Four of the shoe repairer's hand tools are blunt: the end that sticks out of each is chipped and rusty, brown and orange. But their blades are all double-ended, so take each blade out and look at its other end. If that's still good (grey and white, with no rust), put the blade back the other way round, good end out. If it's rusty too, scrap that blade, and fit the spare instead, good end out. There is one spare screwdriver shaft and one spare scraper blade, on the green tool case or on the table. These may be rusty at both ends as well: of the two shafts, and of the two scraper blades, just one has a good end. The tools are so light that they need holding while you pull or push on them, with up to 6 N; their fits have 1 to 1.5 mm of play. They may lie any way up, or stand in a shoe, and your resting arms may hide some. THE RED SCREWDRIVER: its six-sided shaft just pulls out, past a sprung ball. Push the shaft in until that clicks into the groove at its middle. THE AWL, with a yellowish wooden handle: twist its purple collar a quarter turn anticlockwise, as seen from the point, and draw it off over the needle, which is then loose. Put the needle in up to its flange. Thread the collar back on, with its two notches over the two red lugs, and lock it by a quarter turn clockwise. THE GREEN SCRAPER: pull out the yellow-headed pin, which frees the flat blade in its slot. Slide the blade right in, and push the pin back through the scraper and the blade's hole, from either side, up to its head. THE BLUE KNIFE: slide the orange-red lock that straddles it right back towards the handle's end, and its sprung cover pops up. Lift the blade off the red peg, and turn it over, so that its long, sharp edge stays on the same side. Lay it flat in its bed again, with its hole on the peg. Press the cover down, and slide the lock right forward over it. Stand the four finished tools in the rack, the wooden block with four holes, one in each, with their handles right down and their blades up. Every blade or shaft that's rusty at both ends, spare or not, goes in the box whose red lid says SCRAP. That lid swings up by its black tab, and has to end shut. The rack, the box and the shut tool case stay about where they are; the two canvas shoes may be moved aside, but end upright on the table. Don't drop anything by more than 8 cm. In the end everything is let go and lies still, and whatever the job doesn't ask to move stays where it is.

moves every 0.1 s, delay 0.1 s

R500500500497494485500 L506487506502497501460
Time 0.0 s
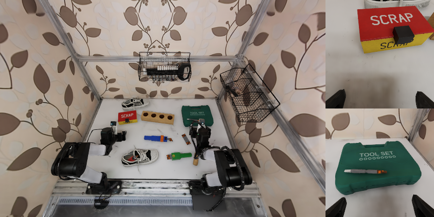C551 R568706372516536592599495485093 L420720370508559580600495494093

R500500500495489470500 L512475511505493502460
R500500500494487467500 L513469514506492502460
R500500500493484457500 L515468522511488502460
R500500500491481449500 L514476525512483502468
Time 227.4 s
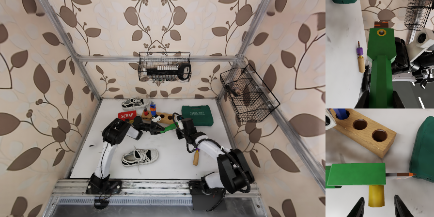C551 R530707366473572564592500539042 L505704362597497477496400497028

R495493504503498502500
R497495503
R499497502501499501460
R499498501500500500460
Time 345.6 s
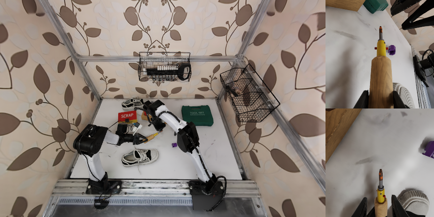C551 R496705365508600504549500413034 L473718352595530506526429435030

R501533499
R496522506505499504500
R492505510507499506500
R493494510507499506500
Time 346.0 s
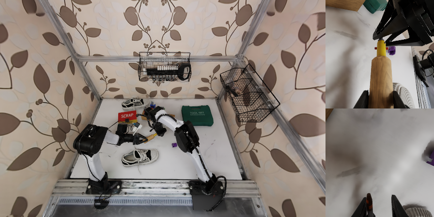C551 R498719362512599500550494414034 L473718352595530506526429435030

R493486509506500506500
R496485506505500505500
R497484504504500504500
R498484503504500503500
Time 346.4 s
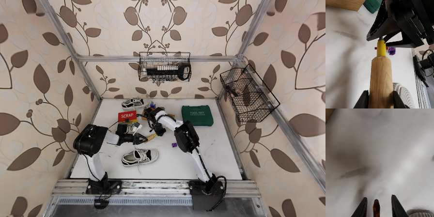C551 R497721364510599503551497414034 L473718352595530506526429435030

R498485503503500503500
R499490502
R500496501501500501467
R500501500500501500467
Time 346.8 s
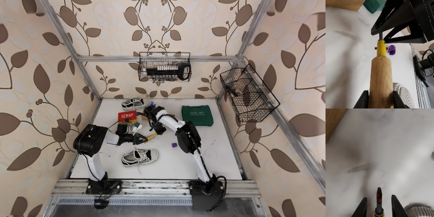C551 R496717365507600506551502414024 L473718352595530506526429435030

R500502500500501500486
R501502500500501500495
R501502500500501500495
R501502500499501500495
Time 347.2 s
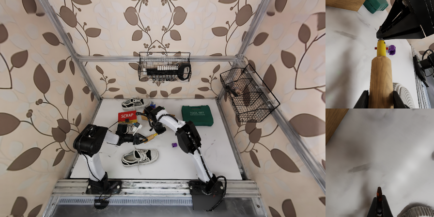C551 R496717365507600506551502414006 L473718352595530506526428435030

R509500505500500498495
R518498510
R516499509
R521498511
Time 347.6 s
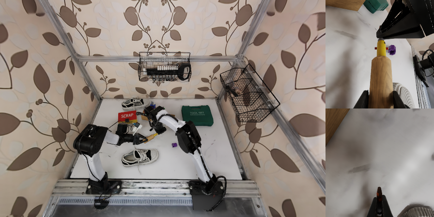C551 R497717365507600506551502414006 L473718352595530506526428435030

R522498511
R521497510
R516498508
R513498506
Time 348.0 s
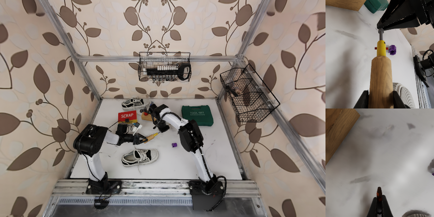C551 R502716368507600506550501414006 L473718352595530506527428436030

R511498505
R511498505
R512497506
R512497506
